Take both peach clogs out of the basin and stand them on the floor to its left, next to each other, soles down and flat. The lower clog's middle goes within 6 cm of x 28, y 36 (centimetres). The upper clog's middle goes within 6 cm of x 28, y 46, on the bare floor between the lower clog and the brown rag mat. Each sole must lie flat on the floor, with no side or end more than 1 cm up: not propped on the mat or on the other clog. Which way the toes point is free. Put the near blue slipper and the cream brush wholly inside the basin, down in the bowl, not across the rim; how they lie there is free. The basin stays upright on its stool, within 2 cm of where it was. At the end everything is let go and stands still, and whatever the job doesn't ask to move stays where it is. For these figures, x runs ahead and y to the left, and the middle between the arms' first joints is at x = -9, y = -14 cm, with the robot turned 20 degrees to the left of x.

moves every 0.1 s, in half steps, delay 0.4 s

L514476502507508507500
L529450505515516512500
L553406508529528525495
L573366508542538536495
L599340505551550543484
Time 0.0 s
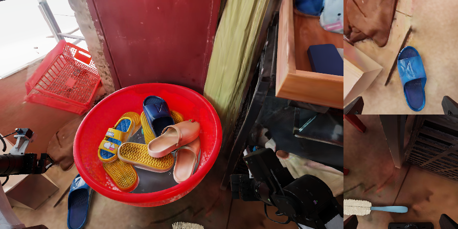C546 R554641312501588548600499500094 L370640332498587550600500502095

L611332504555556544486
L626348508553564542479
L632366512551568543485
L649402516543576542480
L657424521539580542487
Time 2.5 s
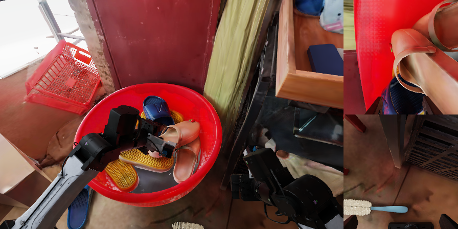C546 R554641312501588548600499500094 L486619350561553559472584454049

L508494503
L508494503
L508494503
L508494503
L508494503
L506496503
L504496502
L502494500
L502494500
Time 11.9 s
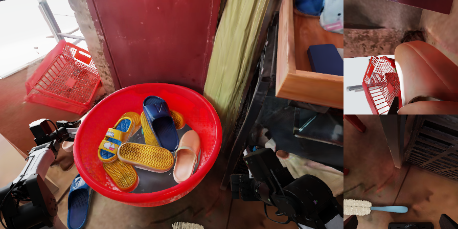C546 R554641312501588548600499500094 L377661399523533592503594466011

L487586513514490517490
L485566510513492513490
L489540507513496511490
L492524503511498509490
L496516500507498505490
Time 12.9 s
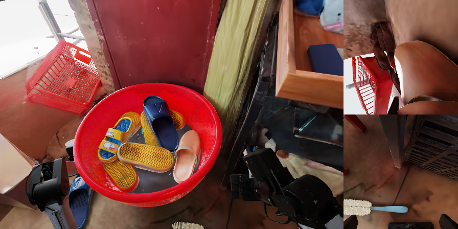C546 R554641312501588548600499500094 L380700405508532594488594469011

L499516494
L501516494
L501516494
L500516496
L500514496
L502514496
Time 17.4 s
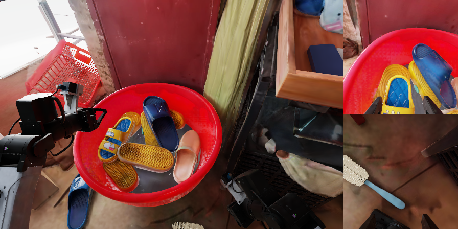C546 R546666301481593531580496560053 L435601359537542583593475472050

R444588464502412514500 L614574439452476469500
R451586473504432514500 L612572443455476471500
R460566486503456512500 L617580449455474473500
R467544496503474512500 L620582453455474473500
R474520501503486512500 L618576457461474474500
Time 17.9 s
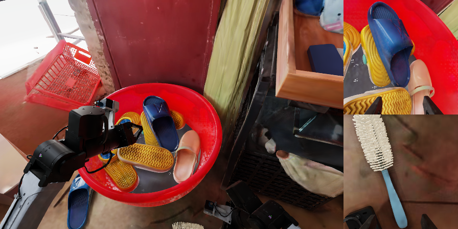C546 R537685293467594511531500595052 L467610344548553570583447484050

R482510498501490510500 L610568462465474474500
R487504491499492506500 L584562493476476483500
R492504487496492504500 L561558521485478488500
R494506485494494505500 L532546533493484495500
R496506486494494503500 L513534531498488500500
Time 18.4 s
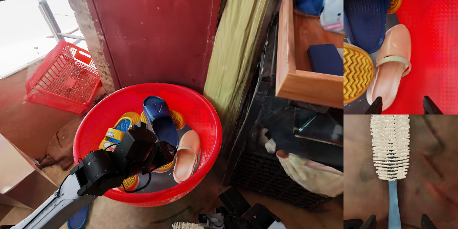C546 R532696291463593506510498599052 L494624330554562557573432505050

R496508484492494503500 L500518520500492502500
R496508484492496503500 L494512517500492502500
R496506486494496503500 L489514513500492504500
R496506486494496503500 L487516511499494506500
R496506486492496503500 L485518512499494508500
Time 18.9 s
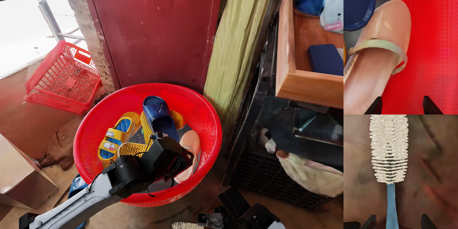C546 R531696292462592507509497600052 L507632330556563555567427516050

R496506484492496503500 L485518510499494508500
R496506484494496503500 L485518510499494508500
R496506484494496503500 L487518509499494508500
R496506484492496503500 L487518508499494508500
R496508484492496503500 L487518508499494508500
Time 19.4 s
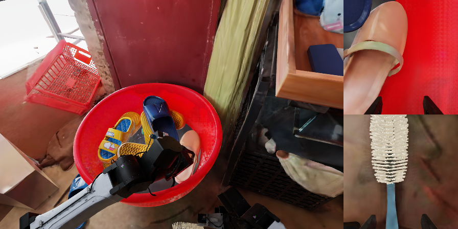C546 R531696292461592507508496600052 L508631331557561555565426516050

R496506486492496503500 L487518509499494508500
R496506486494496503500 L487520509499494508500
R496506486494496503500 L487518508499494508500
R496506486494496503500 L496526521499496508500
R498506484492496503500 L504534532499498510500
R492530479492496503500 L515546545501498510500
R485550473494496503500 L524550550501500508500
R483566476494496503500 L529544545501502506500
R481564488 L529540541
R480558504501504506500 L526536537
R479556506503504506500 L524530534
R481542508503504506500 L517518526
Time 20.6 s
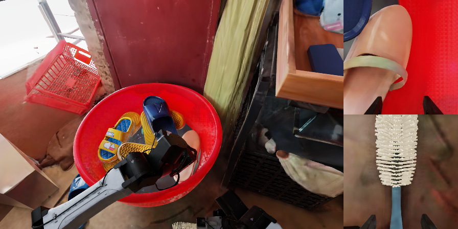C546 R530702289462592503505499600052 L511637337554562556566427517050

R483530510503504506500 L510518519
R487514511504504504500 L504518514
R492508505 L499518508499502506500
R498506500502500500460 L495518507499502508460
R502506498500502500460 L495516507499502508460
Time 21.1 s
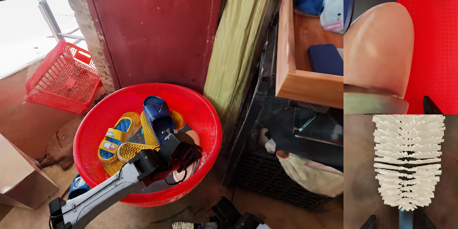C546 R528713287461592501505501600052 L517643343555562556565426517050

R504506498498502498467 L492516505499502508469
R504506496498502498484 L500514502498502504485
R504506496498502498484 L502514500496502502487
R504506496498502498485 L502516500496502502487
R504506498 L502516500496502502488
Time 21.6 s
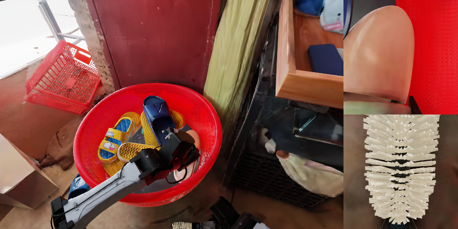C546 R526714289460591503506499600017 L516643345554562558567427516014

R506482497 L504494496
R506458501 L505474493
R500414502502496500490 L509438487
R491376505511490505490 L508406481
R486346500519482508490 L501374474509502487490
R491338487523474508490 L492370463514502482490
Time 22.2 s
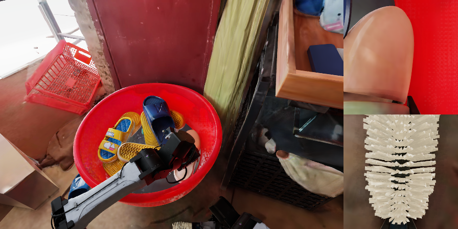C546 R527713288460592502506500600017 L516643345553563557568428516012

R494344479523472506490 L475380458518502478490
R498354478523472504490 L462366464523498471490
R504384479518478502490 L436346471529494467490
R506406481516482500490 L419326477534490460490
R509450487510488497490 L394330486534486464490
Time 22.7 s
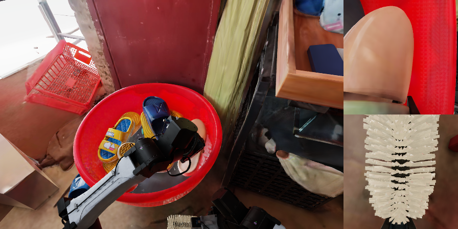C546 R522686291452587510499487599017 L520623343559555559561422512012

R509476491506492495490 L377346496533482468490
R508492495 L359372514528474477490
R506492497 L350394523522470483490
R500488500 L345426533515464492490
R500488500 L341448538510462499490
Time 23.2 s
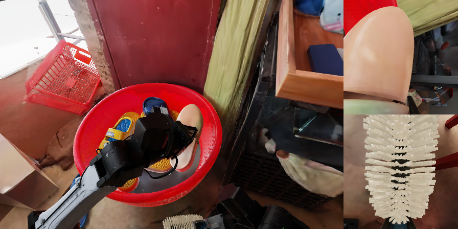C546 R521665288447583514488476596017 L509599337567534566544410501012

R498486502 L335472540502458504490
R498486502 L333484541499456508490
R498486502 L345492533497458508490
R498486502 L358494528497462508490
R498486502 L387494517497470508490
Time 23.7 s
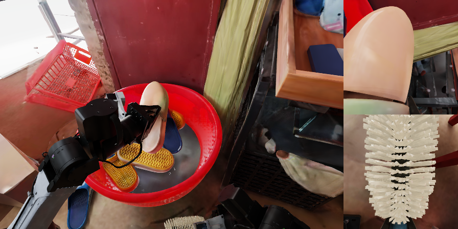C546 R522666288449585514487476596017 L482583345554522581535406502012

R498486502 L408492508499476506490
R498488502 L445490496501486506490
R498492502 L469498495501494506490
R500496500 L483498492501498506490
R500496500 L485494492503498506490
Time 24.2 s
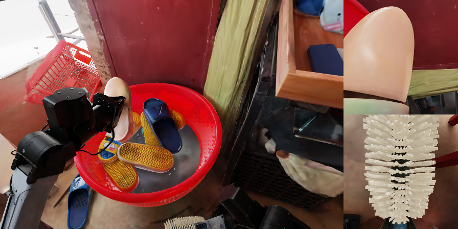C546 R522665288449585514486476596017 L455583355531526592536408514012

R500496500 L487494491
L487492491
L487492491
R500496500 L487492491
L487492491
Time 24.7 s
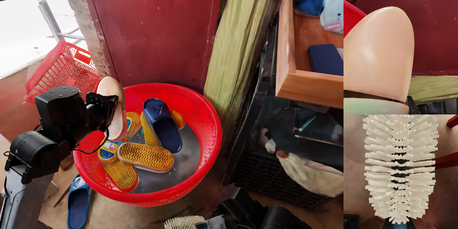C546 R522664288448584514486475596017 L451583356527527592536408516012

L487490491
L487490491
L487490491
L487490491
R496474498504496504490 L461486496505500509490
R492448499509494505490 L434484499508500517490
R488406497517488510490 L392478504511504527490
R485386496523484511490 L371474502514510535490
R483370496527480511490 L357474496517516542490
R483364496529480511490 L359478496517522548490
R478362504531482511490 L373506502511532549490
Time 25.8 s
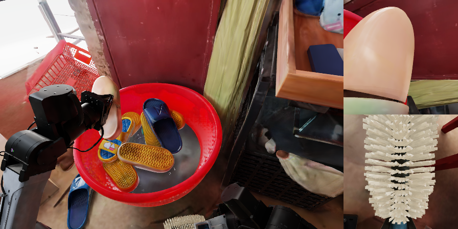C546 R521658288445582517485470594017 L444584358524528593539409517012

R475366509533484510490 L382526511509538547490
R463374526533488508490 L411574528498546540490
R452378540533492508490 L432608542493550531490
R433394566531498509490 L465632550490550519490
R418410581529502507490 L483638550491548513490
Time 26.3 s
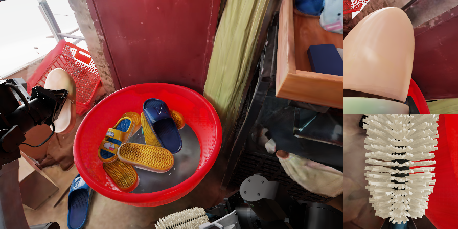C546 R516623287430567526478446581017 L404582362514526595559421513012

R402440599519506508490 L499636546493542509490
R394458612511510509490 L503630546497538506490
R387500623491516511490 L511634545496532504490
R389512621478518519490 L515638545496530502490
R404540613454524523490 L527640543494526503490
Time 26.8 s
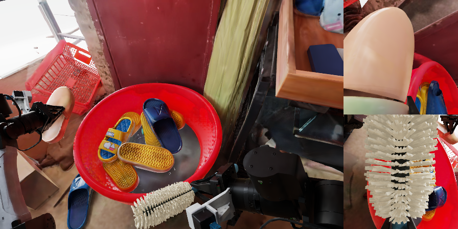C546 R504600295423555534480430569017 L392609370531541586567426512012

R411556606439530527490 L539640546494524503490
R431574590426536524490 L553640544492522505490
R446582574420540523490 L555640544493518507490
R466588560416542519490 L555640544491514511490
R479594551413546516490 L555642546489510513490
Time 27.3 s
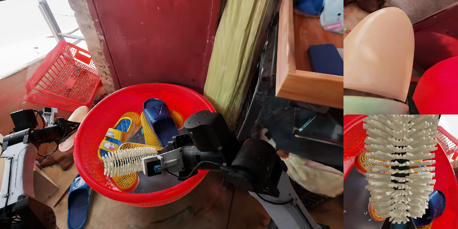C546 R482606321427558536493441581017 L394645379544552573566426512011

R480600538429538510490 L564640547486506520490
R477604529444528506490 L570638547484502522490
R474598519464516504490 L550628535488498519490
R477572515483510506490 L527622523494496515490
R483530512495506511490 L499606512499494508490
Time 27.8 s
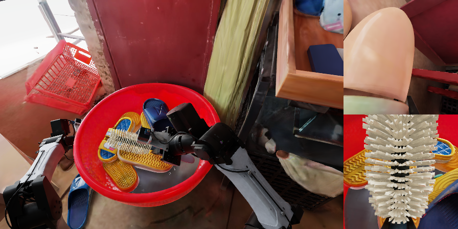C546 R478621332431567527518480596017 L405673385550560562569429513011

R487500509502504514490 L487592509503492506490
R493496507501502510490 L489562509504496504490
R493496507501502508490 L493538511506498503490
R494496505501502508490 L494526505
R496496502499502508490 L496524496
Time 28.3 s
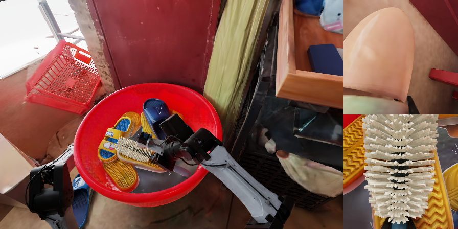C546 R475641334436575518527500596017 L416699389546570555575437518011

R498496502499502506490 L495524492494498501490
R498496502 L497522490494498501490
R498496502 L497520488492498501490
R498496502 L497520488492498501490
R498496502 L497520488492498501490
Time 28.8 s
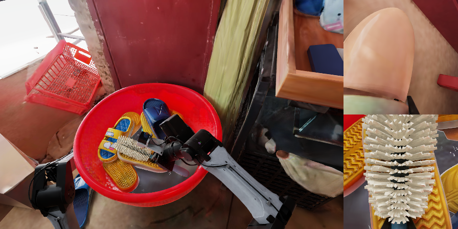C546 R474641335435574519528499596017 L415703392544567559576437515011

R498496502 L497520488492498501490
R498496502 L497520488492498501490
R498496502 L497520488492498501490
R498496502 L497520488492498501490
R498496500 L499520488492498501490
R498496502 L499518488492500499490
R498496502 L501518488492500499490
L501518488492500499490
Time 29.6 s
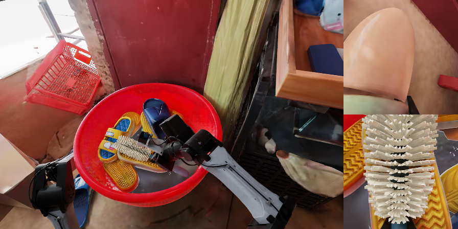C546 R474641335435573519528500596017 L415703392544567560576437515011

L499518488492500499490
L499518488492500499490
L499518488492500499490
L499518488492500499490
L499518488492500499490
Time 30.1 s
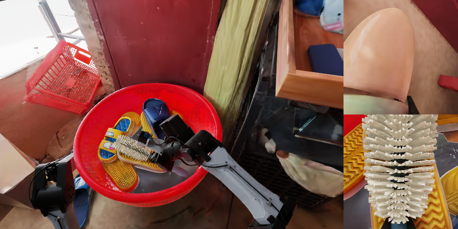C546 R474640335434572519528500596017 L415704392544567560576437515011

L499518488492500501490
L499516488492498501490
L499516490492500501490
L501516488492500499490
R500500500500500500527 L501516488492500499540
R500500500500500500527 L501514490492500499540
R502500500500500500522 L501512490494500499533
L493512491494498503506
R504504498 L493514491494496503500
R504504498 L491514491492496503500
R504504498 L491514491492496503500
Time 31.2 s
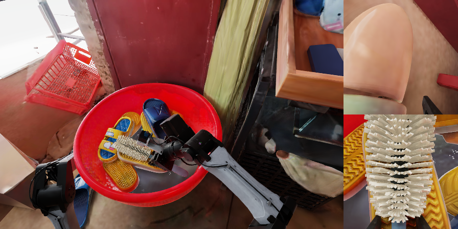C546 R473640335433572519528500596042 L416704392546566559575436514051

R504506498 L491514491492496503500
R513488494 L482496480492496503500
R523470491 L475478471492496503500
R537442488 L463452456494496505500
R546426483 L454426445494496503500
R552418476500502500500 L449414423500500516500
R553428472498504500500 L454404411507506527500
R563440455498508500500 L459410382513516549500
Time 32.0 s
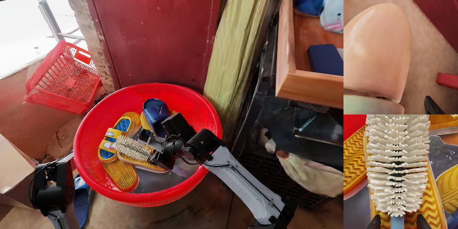C546 R475636335432571520529500596043 L415703390546567558575436515053

R572438440502512504500 L457420366518522568500
R589448416504512504500 L449436353517524583496
R604444402513514505500 L441446352516526589500
R611458397517514504500 L434452354515526595500
R610474403518514502500 L430456357513526597500
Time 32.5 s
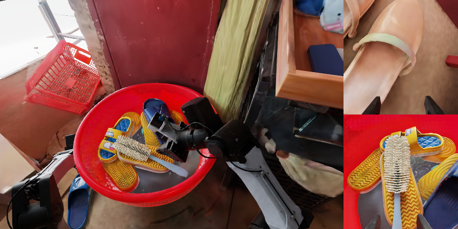C546 R485613331426561528532495595043 L404695371534577554583449520054

R603504410518512498500 L430460361509526602500
R599520417520510496500 L431462365505524602500
R593534427519508494500 L432464373501520602500
R587532436522508496500 L434468379499516601500
R567528454520506496500 L438488434498510575500
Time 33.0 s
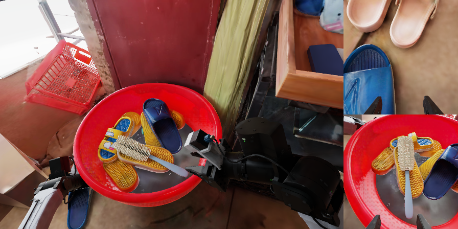C546 R507600308423551539538487592043 L394690338498583555600498506051

R553524468518506496500 L442508486498508551500
R524520497509506493500 L456508523501506528500
R508516513505506491500 L468494538510506517500
R500510522503508492500 L480464540522506516500
R496510521501506492500 L484454538524504513500
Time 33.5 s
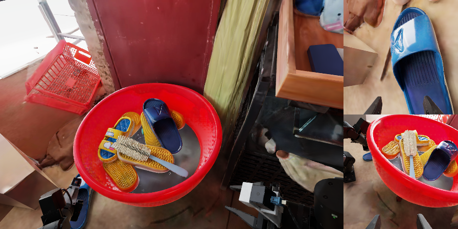C546 R527603288422542546540477589043 L383689314460573556586550496051

R496510519501504492500 L489456531523504511500
R496508517501504492500 L493460525521504508500
R496508517501504492500 L494462523519504508500
R494508515501502492500 L496464523519504506500
R494508515501504492500 L499464524519504506500
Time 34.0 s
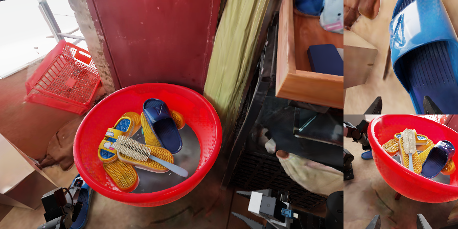C546 R530604286422541548541475588043 L379695315456574552583555492051

R494508515501504494500 L499464524519504506500
R494508517499504494500 L499464524519504506500
R498508520499508494500 L499464524519504506500
R498508518499506494500 L499464524519504506500
R493508511499502494500 L496464523519504506500
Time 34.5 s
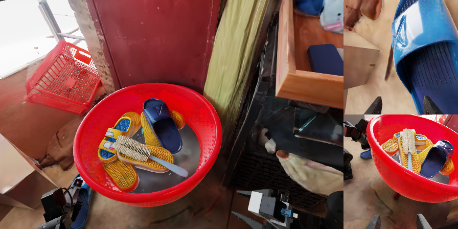C546 R530605286422541547539474588043 L378695315456573552583556492051

R491508511499500494500 L498468520517504504500
R493508513499502494500 L500476516513502505500
R494508515499504494500 L501480512510502503500
R493508513499502494500 L499482510510502503500
R494508515499502494500 L501484510508502501500
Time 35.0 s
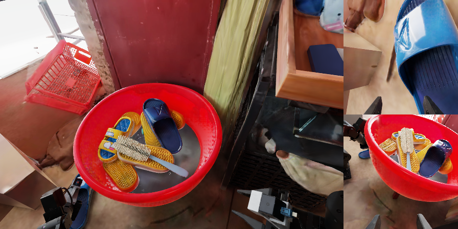C546 R530605287423541549542474587043 L378693316455572553582557493051

R496508515499504494500 L501484510508502501500
R493508513499502494500 L503486510508504501500
R491508511499500494500 L501486510508502501500
R493508513501502494500 L503486510508502501500
R493508513499502494500 L501486510506502501500
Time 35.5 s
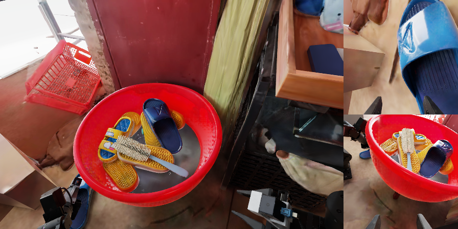C546 R530605287423541549542474587043 L378692317454570555582558494051

R493508513499502494500 L501486508506502501500
R493508513501502494500 L501486508508502501500
R493508513501502494500 L501486510508502501500
R496508515501504494500 L503486510506502501500
R496508515499504494500 L503486510506502501500
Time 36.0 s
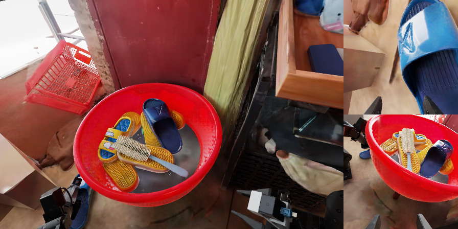C546 R530605287423541549542474587043 L378692317454570555581558494051

R496506515499504494500 L501486508508502501500
R496506515499504494500 L503486508508502501500
R496506515501504494500 L496498521506502499500
R496506515501504494500 L491508531
R496506515499504494500 L483518542506500499500
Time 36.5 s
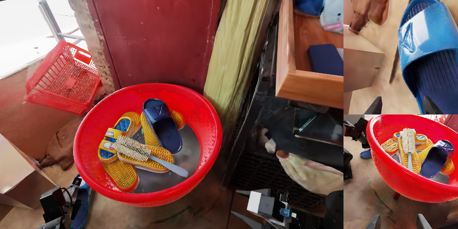C546 R530605287423541548541474587043 L378692317454570555581558494051

R496506515499504494500 L477530549
R496506515499504494500 L473526551508498501500
R496506515499504494500 L471516551513500505500
R496506515499504494500 L469508550517500504500
R496506515499504494500 L467504550519500506500
R496506515499504494500 L475500543515500504500
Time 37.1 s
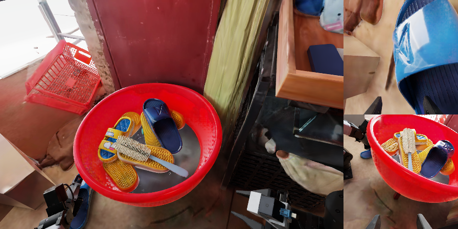C546 R530605287423541548541474588043 L376699321456573552583556492051

R496506515499504494500 L484496536515504504500
R498506514501504494500 L489486527513504505500
R499504510502504496500 L494488519510504501500
R501502506 L500490514508504501500
R502500504 L499490512508504499500
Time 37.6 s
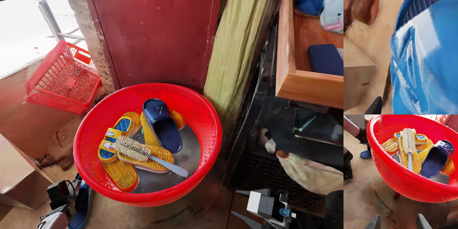C546 R530605287423541548541474588043 L371705327454573551582556494051

L501492512506504499460
L503494510506504499460
L503494510506502499469
L503492510506502499488
L503494510506502499490
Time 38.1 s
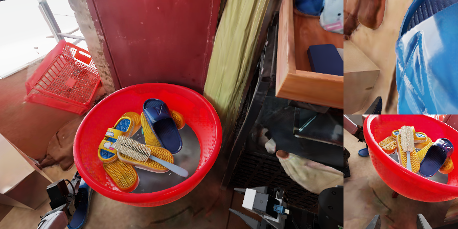C546 R529606288424543549541473587043 L369705328453571553581558495041

L503494508504502500491
L503494508504502500491
L503494506
L502474504
L504452502
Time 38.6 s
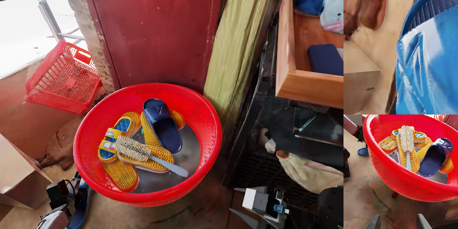C546 R529606288424543549541473587043 L369705329453570554581558495009

L504412504506504501492
L499376510509504505492
L492340523515504512492
L491326525516504516492
L494324521514506517492
L498324514514506519492
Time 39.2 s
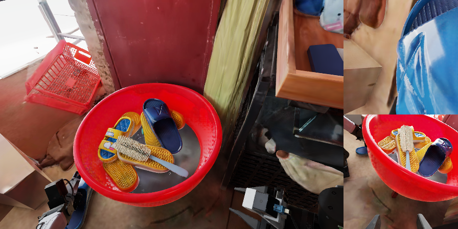C546 R529605289425543550542473587043 L370700327454571553582557494009

L503330512514506519492
L505336508514506519492
L507360505512504517492
L506382503512504515492
L506424501507504511492
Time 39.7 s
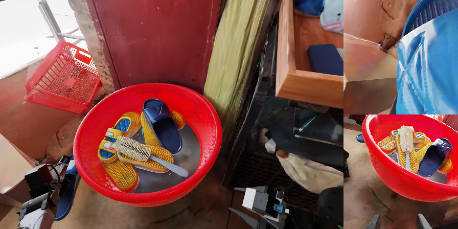C546 R529605289425543550542473587043 L367669332449562560576565498009

L504452502507502507492
L502466502507502505492
L503464506509502505492
L501460508511502505492
L501458508513502505492
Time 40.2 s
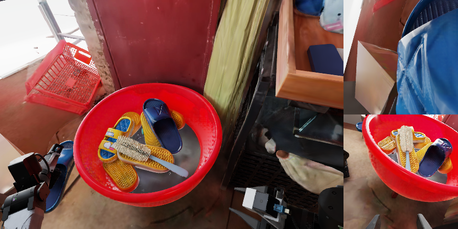C546 R529605289425543550542473587043 L368650333446556563571571498009

L501456510513502507492
L501454510515502506492
L501452510515500506492
L501452510515500506492
L501454510515500506492
